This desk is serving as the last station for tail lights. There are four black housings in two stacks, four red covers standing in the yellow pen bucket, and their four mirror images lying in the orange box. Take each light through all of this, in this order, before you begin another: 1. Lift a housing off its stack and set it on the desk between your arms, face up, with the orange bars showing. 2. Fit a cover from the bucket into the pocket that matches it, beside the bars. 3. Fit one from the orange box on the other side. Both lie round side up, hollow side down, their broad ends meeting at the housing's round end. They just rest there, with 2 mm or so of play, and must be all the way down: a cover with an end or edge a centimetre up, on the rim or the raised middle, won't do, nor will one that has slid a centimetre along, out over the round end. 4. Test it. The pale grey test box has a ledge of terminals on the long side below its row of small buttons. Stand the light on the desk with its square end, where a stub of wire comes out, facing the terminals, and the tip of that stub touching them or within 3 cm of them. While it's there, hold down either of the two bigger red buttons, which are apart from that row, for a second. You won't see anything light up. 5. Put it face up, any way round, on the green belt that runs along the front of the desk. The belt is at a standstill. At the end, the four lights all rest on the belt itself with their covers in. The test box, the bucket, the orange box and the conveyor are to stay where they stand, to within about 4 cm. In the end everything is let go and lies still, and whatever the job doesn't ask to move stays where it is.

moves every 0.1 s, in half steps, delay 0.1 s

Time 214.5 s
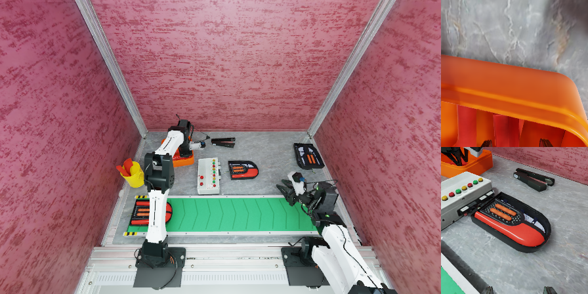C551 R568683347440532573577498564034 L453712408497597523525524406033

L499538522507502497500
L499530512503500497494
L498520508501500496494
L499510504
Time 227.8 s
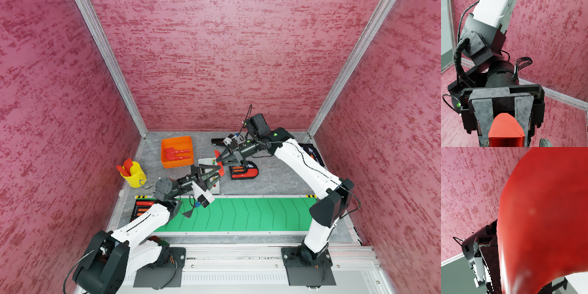C551 R497640344411538474543589486019 L502639334592471525533593484033

R496510509 L478504489
R494510507 L457512484
R494510507 L441520478
R496510507 L444530468500506502500
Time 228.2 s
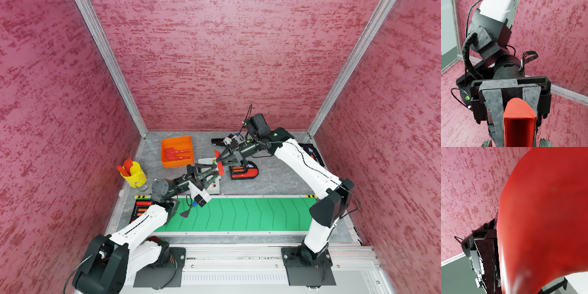C551 R497640344411538474542590487019 L496638335591470528535593487033

R498520528492510490490 L466522459492510500500
R497530547486520480490 L487510450484510496500
R499550574475534465490 L500508447473508492500
R508568590463546454490 L503522453462504489500
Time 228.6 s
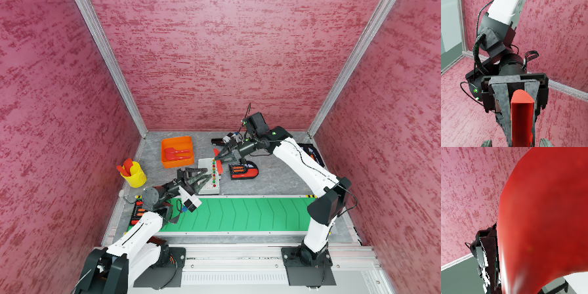C551 R496640347411540476544589484019 L491638330591468528537592486033

R521590602455558444490 L502552474441496488500
R531608604450564441490 L500576490427492489500
R542622600449570439490 L501610506412486492500
R551628596451572439490 L501636521401482493500
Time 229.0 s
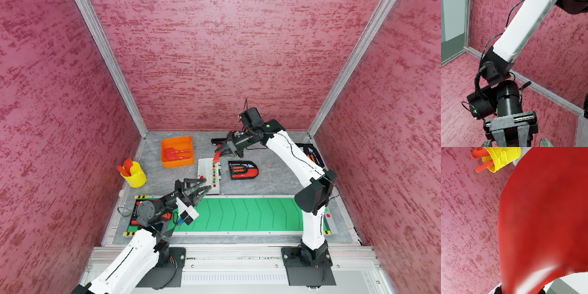C551 R497650363417555490554574459019 L490638320588465532544584470033

R561632590452574440490 L504668536393476502500
R566634587456576441490 L505682542394472506500
R574636581460576441490 L500688543396466513500
R581638576462576444490 L496690542401462518500
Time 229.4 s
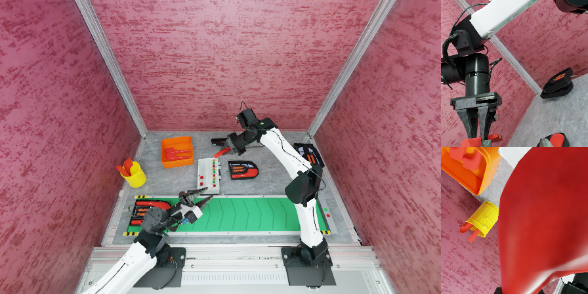C551 R503668378432573502550549429019 L492656320585482550550562439033

R586638569466576445490 L489674538409454522500
R591638567470576446490 L485662538416450526500
R594632557473572449490 L493632548427442524500
R593624549476568451490 L498590559438434520500
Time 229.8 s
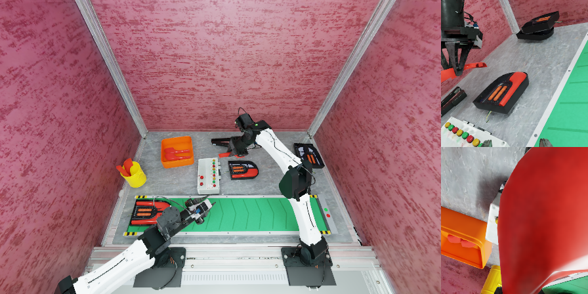C551 R515689390455589510529525408019 L493684326571525566558534426033

R583606534482554461490 L525526576460432505500
R573590521489540469490 L547484589479432491500
R557574509493526478490 L569470598493438478500
R548564505494516482490 L585466600501442467500
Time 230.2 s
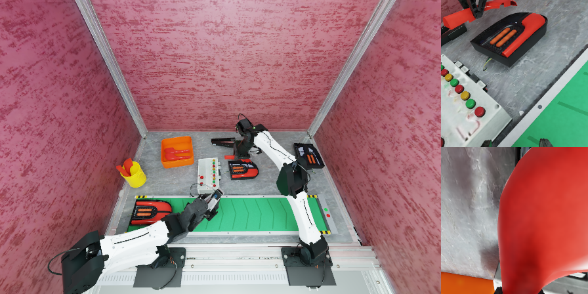C551 R523702394469594511514516402019 L499692335547546575573527437033

R534534504499512487490 L596468598507450461500
R526514504500508490490 L603474596510456457500
R523508499498508489490 L598490591512460456500
R522504495498508491490 L593504585512464456500
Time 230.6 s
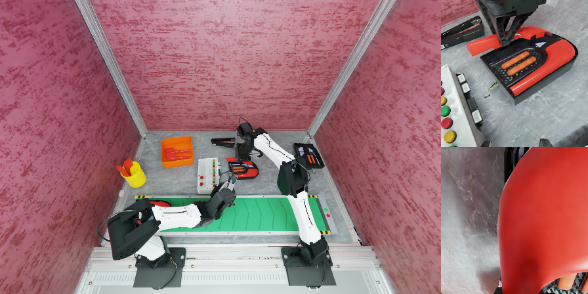C551 R525707395471595512511515402019 L514692351531543585589518458033

R522504495498506491490 L576512569511472462500
R522506493498506491490 L561510555510478465500
R520502492498506491490 L535498533510486474500
R516498493497504493490 L521492517508492481500
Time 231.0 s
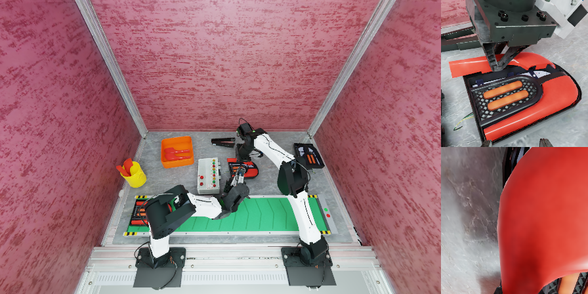C551 R527709395474596511510514402019 L526696362524535591596505473033

R509490498 L509492506505496489500
R505488497 L507496504504500493500
R500486498 L508500502
R498486500 L510500500
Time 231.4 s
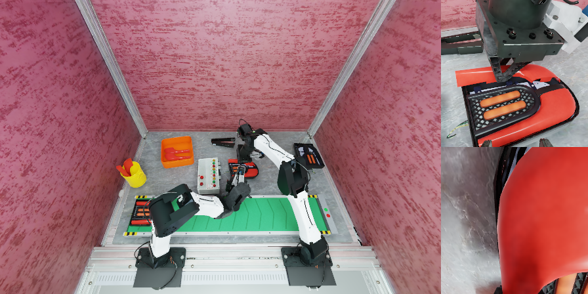C551 R528710394476596511509514401019 L526695363523533592597501475033

R498488501 L509504498
R497492503 L504506499
R498496501 L502504500
hold
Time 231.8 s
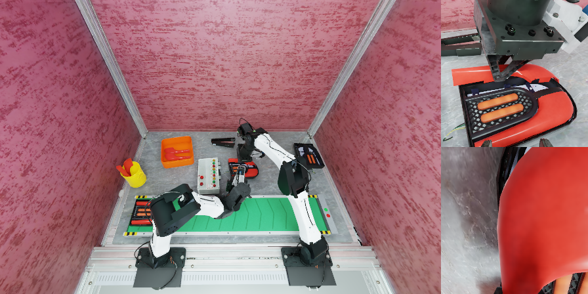C551 R528708395476596512509514401019 L527695363524531592597500475033

hold
hold
L500504498
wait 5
R502506499499500504490
R506510499
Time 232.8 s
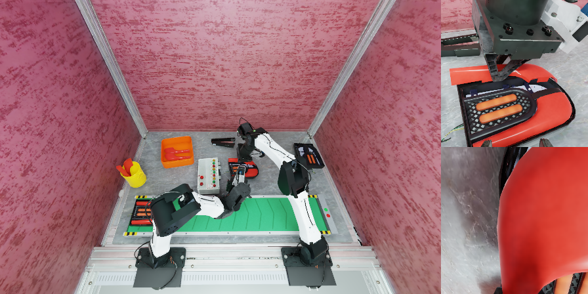C551 R528708395476596512509514401019 L527695363525531592597500474033

R511512498501500506490
R510510502502500509490
R505506503502498509490
R501502506504498509490
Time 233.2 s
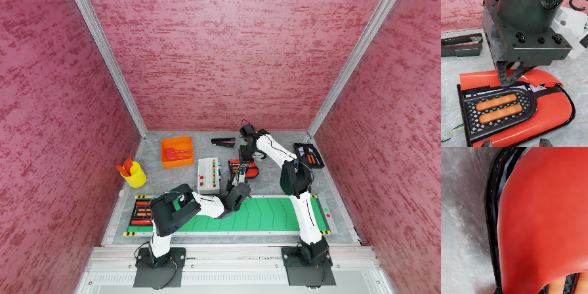C551 R531710393475596511507513401019 L527695363525531592597500474033

R497502505503496507490
R496504501503496505490
R493502503
R496502501
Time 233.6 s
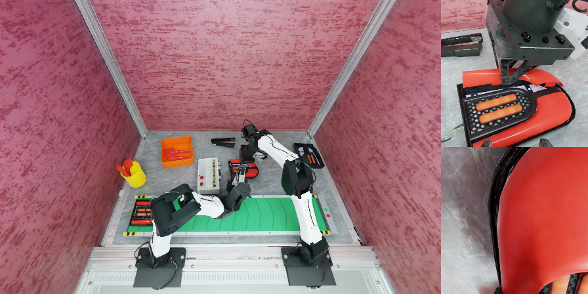C551 R531710394473596512507514401019 L527695363525531592597500474033

R496500501
R496502499
R496502499
hold
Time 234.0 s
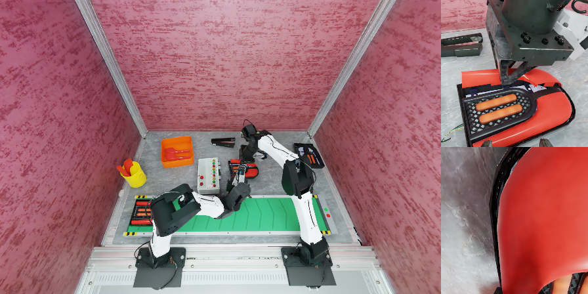C551 R531710394472595512507515401019 L527695363525531592597500474033

hold
hold
hold
hold
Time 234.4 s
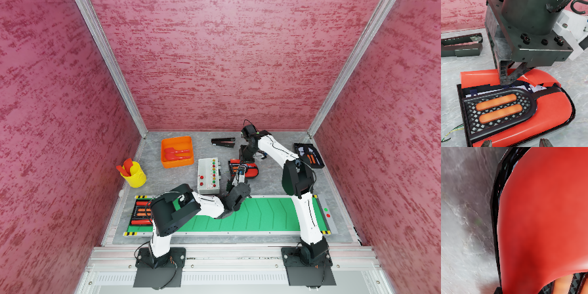C551 R531710394471595512508515401019 L527695363525531592597500474033

R500504500 L488504506495502511467
R502506500 L477504511491504522467
R504508501 L463504518483508537487
R504510501 L451494526479510544500
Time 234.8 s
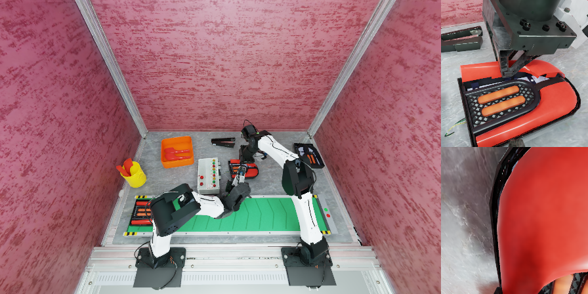C551 R531711394472595512508515401019 L525699363523537590596507472000

R503506503 L439478531474516549500
R503504503 L434474528469520554500
R503502503498502500514 L424482519460526558500
R503502503498502500508 L418492510453528561500
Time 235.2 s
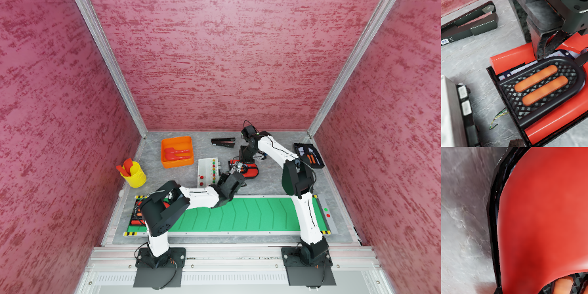C551 R531711394471595512508515401021 L514699370514557581588529464000

R505484503498502500505 L411496496443532559500
R508466502 L407494486438534553500
R510452502 L407488478434534546500
R513450499 L404486471429536541500
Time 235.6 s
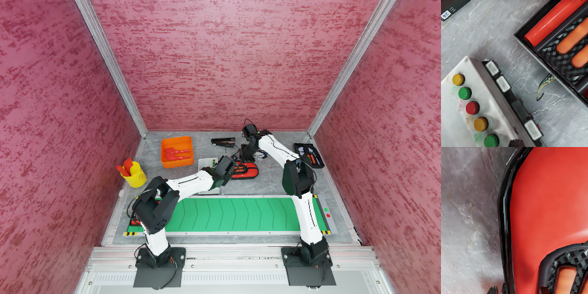C551 R531708395471595513507516402027 L501700373505577563575538446000

R516464485501488494507 L410486465425536532500
R519478474504476491507 L413496457420534526500
R526488459511460486505 L423500451422532517500
R534490452516448483500 L432496449428528510500
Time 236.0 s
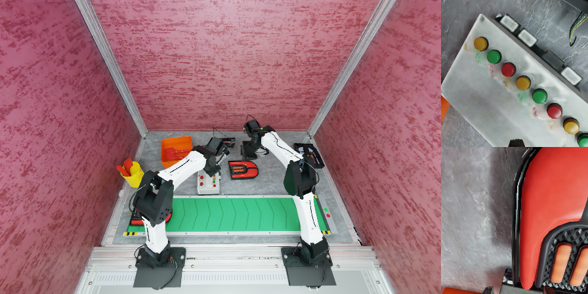C551 R533702393471595513516518403034 L486696374498595531560526425000

R547486449529436482500 L446490450438524502500
R556480455541428483500 L457486455445520497500
R569478452551424485500 L476488462462514497500
R576476454560422487500 L489488467474510496500
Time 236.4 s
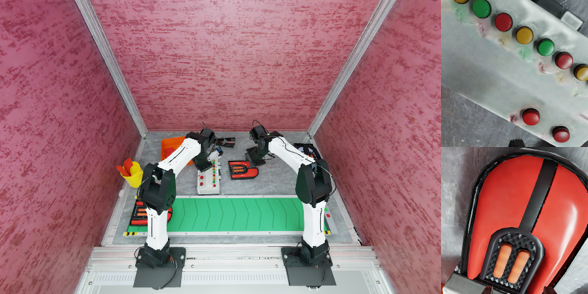C551 R541700382473595513543524413034 L479696372499600509554508416000

R578480455568424489500 L497490470484506498500
R574480456576426493500 L500488482490504498500
R562478463581428494500 L503488488495502497500
R551474467585430495500 L504488493
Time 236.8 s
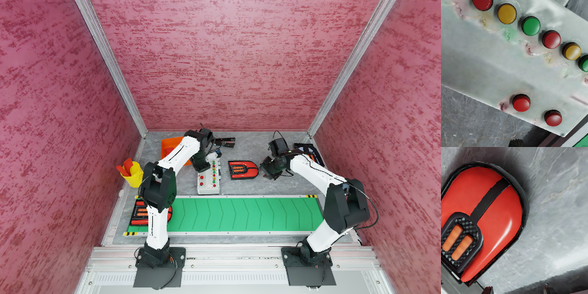C551 R556699367470591529570542442034 L478696369499600502551502414000

R537468474588432494500 L503490495
R526464477590434492500 L503492497
R517458481591436488500 L500496498
R510454482590438484500
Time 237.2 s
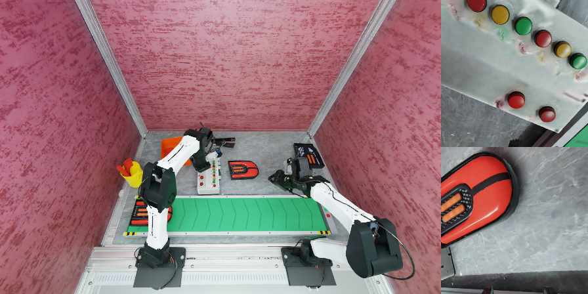C551 R566696356459574553583555489034 L478694368500600500551500414000

R504450484589440480500
R498448483590440476500
R494448482587444471500
R492448482584446466500
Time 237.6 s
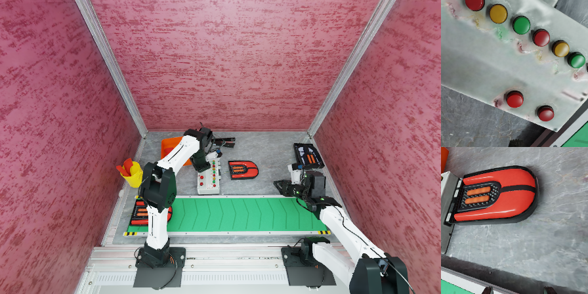C551 R569692352451557566586544525034 L478694368500600500551500414000

R490450483578452467500
R489456485571458467500
R489464487558464472500
R489468487549470474500
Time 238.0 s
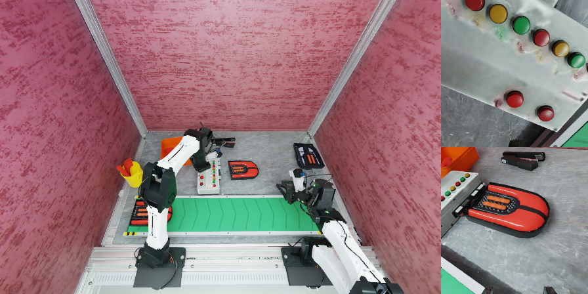C551 R569686348445540573583516554034 L478694368500600500551500414000

R489476493535478483500
R490486498521484490500
R491494502511490496500
R493496504506494499500
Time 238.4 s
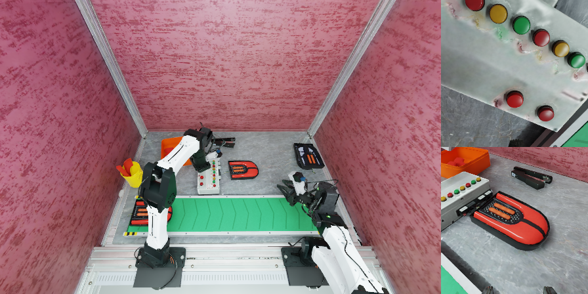C551 R568682346441533574578499563034 L478694368500600500551500414000

R495498505504494501500
R495500503
R495500503
hold
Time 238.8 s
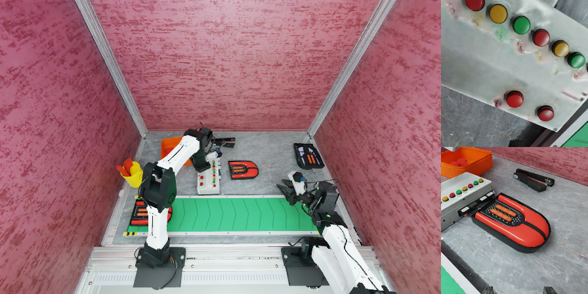C551 R568682347440532573577498564034 L478694368500600500551500414000

hold
hold
hold
hold
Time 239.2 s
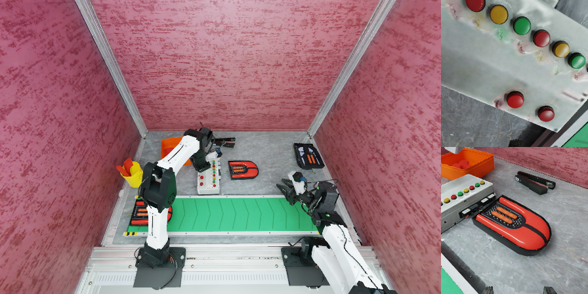C551 R568681347439531573576497565034 L478694368501600500551500414000

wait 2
L498520500
L498540500
L497540497
L497540495
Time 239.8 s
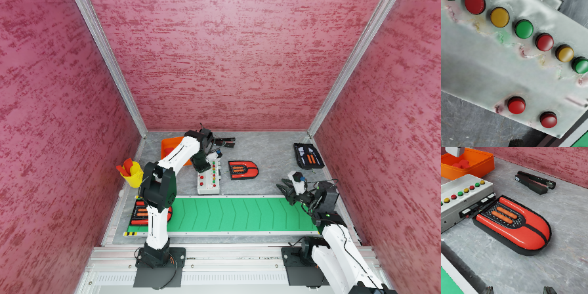C551 R568681347439531573576497565034 L478698368500600500551500414000

L498536500
L498534500
L498532500
L498528500
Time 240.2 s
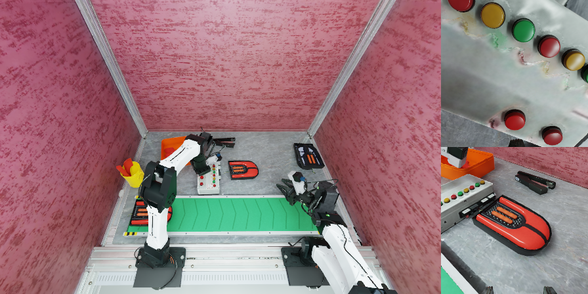C551 R568681347439531573576497565034 L478702368501600500551500414000

L497526497
L495526495
L497526495
L495526495
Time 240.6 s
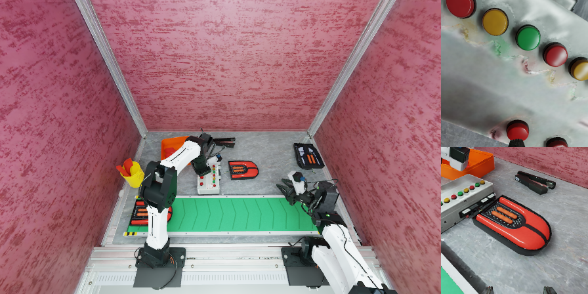C551 R568681347439531573576497565034 L478704369501600502551501414000

L496526493
L496528493
L496528493
L496524493
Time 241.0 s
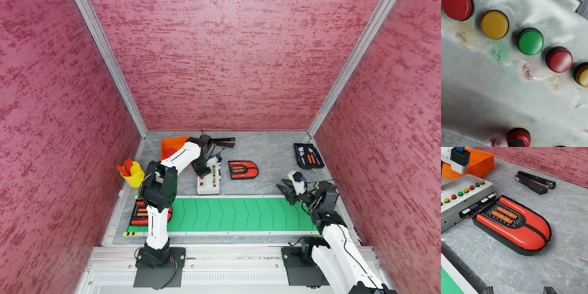C551 R568681347439531573576497565034 L479706369501600502551501414000

L496520493
L494518490
L494518490
L496518493
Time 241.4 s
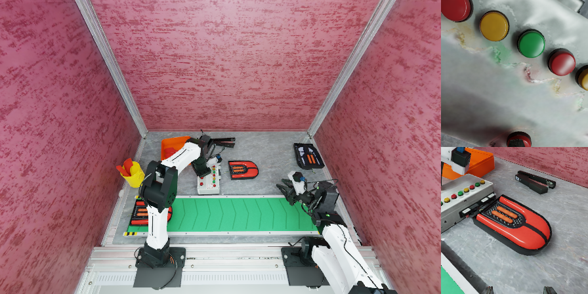C551 R568681347439531573576497565034 L479707369501600502551501414000

L496514493
L494512492495498503500
L496512491495498503500
L496512493
L494512492
L496512493
L496512493
L494512492
L494512490
L496512493
L496512493
L496512493
L494512492
L494512492
L496512493
R501502513494496490516 L496492491
R502504525488490481516 L496470491
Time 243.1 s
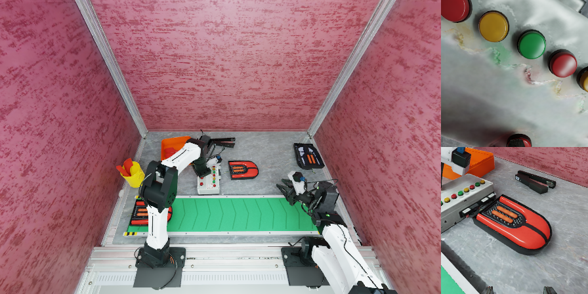C551 R568682347439532573576498565038 L479707369501600503551501414000

R504502546481482469509 L513448499497504497540
R506494561482474461500 L529428507498510489540
R505504575482460455500 L564438523504520474525
R503522577477448449500 L591458532507532463500
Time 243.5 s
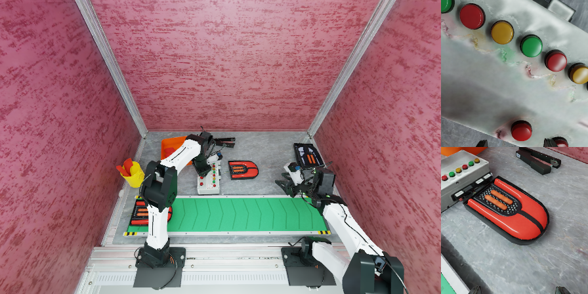C551 R569684358439552560570498572050 L481699372505600504549501413039

R494536579478436452500 L614488533509540455500
R489546575480428454500 L629508538511546451500
R481564565482422463500 L629518538516546450500
R474574558482418471500 L625520544522546450500
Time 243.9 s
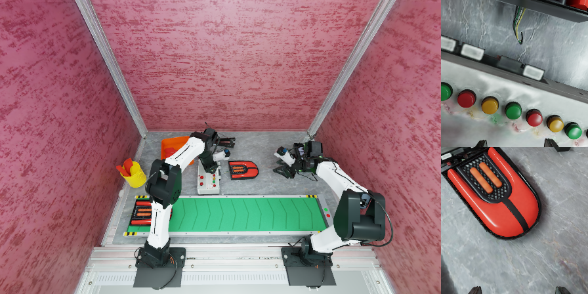C551 R569690374439569538548494588050 L494702375522598503534495406039

R463580545486416482500 L608514538523538454500
R453582534488416489500 L591514532522532460500
R450570513490426498500 L562506517515522471500
R453556497491436502500 L543498510509516479500
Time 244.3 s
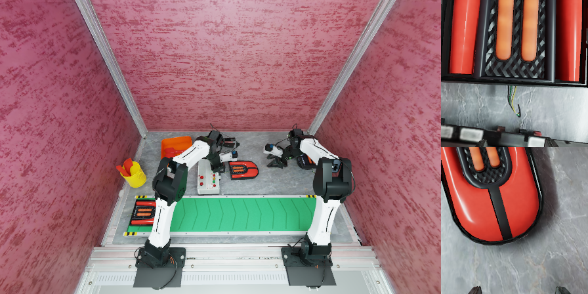C551 R564704389438578510511496599050 L506708380539592505518498402039

R470528479493458504500 L529488507505510487500
R484506474493474504500 L524486504504508491500
R490494471493486504500 L520484503504506491500
R490490479493492504500 L520482503504506491500
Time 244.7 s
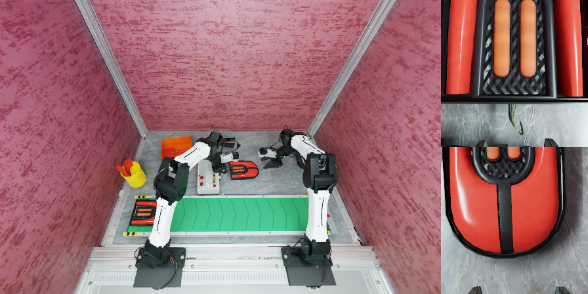C551 R560710389438578497491497600050 L508709380543590505514498401039

R491492486495494505500 L516484504504504493500
R491492486495496505500 L512486503503502495500
R491494488495496505500 L507488504
R492496492495498505500 L505488505
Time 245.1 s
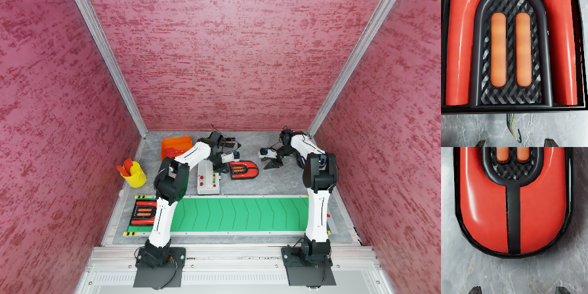C551 R560710388438578495488498599050 L510708380546589505512499401039

R493496496 L501490504
R494500499 L499492504
R497504497 L498496500
R499504498
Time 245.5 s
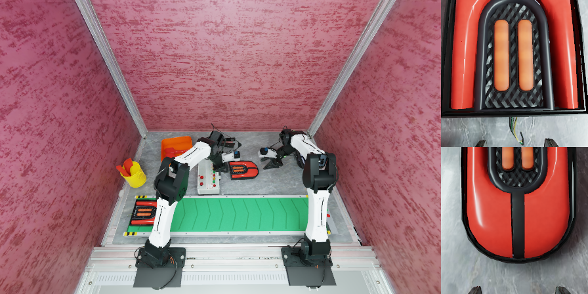C551 R559709387436577493488499599050 L511707381547588505512500401039

hold
hold
hold
hold
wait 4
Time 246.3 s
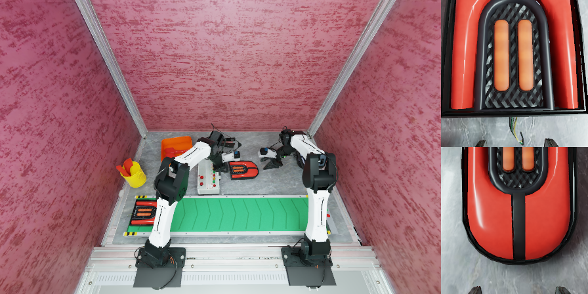C551 R559709387436576493488499599050 L511707381547588505512500401039

hold
hold
hold
hold
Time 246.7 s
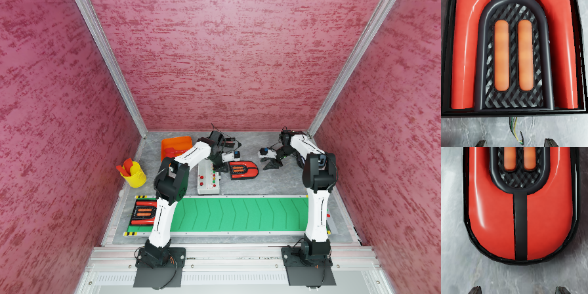C551 R559709387436576492488500599050 L511707381547588506512500401039

hold
hold
L498504500
L498504500
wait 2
R498520501 L500520500
R496540501 L502536500
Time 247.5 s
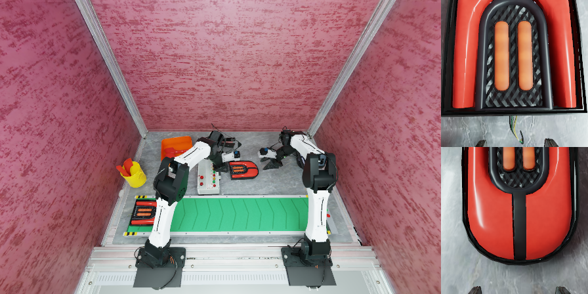C551 R559709387436576493488499599050 L511707381547588506512500401039

R493556503 L504546501
R491558504 L505546503
R492542508 L507540506
R494532509 L511536507
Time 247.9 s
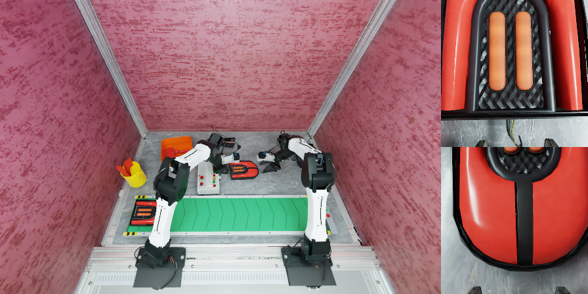C551 R558717386436576491487501599050 L511710380547588506512500401039

R496526509 L513534505
R496526507502498500500 L514534501
R497522505 L512536501495498503500
R491516502 L508536500495498505500
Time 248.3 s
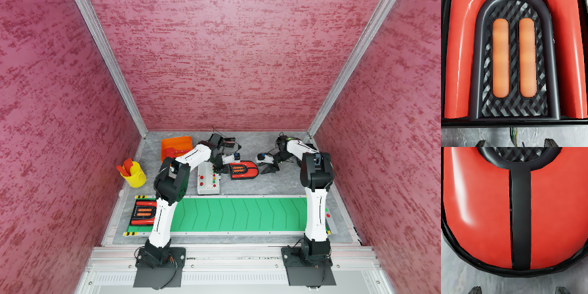C551 R558722387436576492487500599050 L512711381548587508512502401039

R485506503 L504536501495498505500
R485500505 L502536500493498504500
R484502500 L502536500493500504500
R484500500 L502536500493500504500
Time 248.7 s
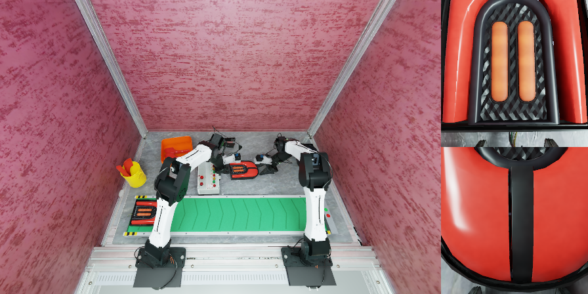C551 R556723387436576491486499599050 L512711381548588508512502401039

R487500501 L501528502
R491498502 L503508503
R496498501 L505492505
L503490503
